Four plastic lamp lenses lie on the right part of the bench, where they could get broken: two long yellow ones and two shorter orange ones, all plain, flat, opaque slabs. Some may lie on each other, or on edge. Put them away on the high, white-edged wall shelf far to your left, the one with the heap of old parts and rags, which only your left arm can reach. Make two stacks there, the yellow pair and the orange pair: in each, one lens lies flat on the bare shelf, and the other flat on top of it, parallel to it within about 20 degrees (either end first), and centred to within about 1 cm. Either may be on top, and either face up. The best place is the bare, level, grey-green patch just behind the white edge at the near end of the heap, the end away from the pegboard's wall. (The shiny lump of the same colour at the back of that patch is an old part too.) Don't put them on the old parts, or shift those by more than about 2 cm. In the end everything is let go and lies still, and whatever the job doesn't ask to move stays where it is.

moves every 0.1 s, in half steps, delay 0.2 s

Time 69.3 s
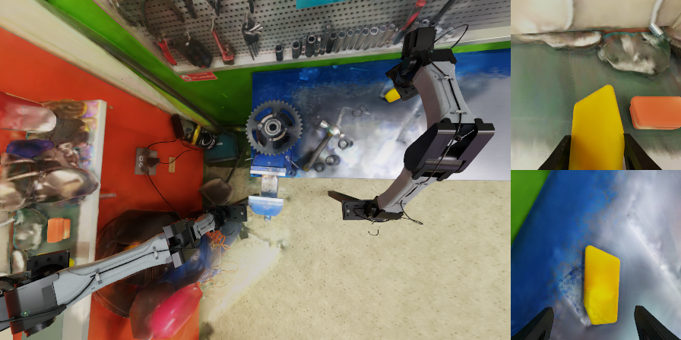C579 R603695332539591516544497410076 L339599191417555502502499600049

R529508498499512490500 L490520497501500494490
R529510498499512492500 L490518497
R525508497499510492500 L490518499
R516504498499506494500 L492514499
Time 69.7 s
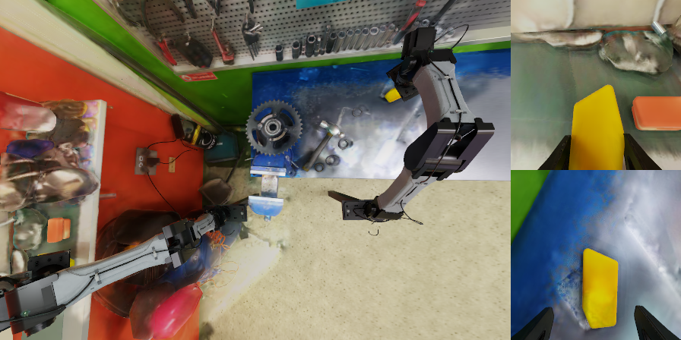C579 R604696332541590515543496410076 L338600191417556502502499600049

R506500501 L496508499
hold
hold
hold
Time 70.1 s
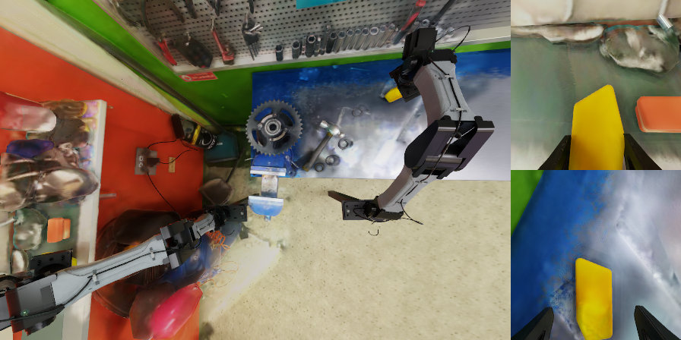C579 R607696332544589513539494408076 L337602191418557503502498600049

hold
R506512503 L474506498
R513522506 L454514496
R518526504 L444522496
R516524500 L460522498
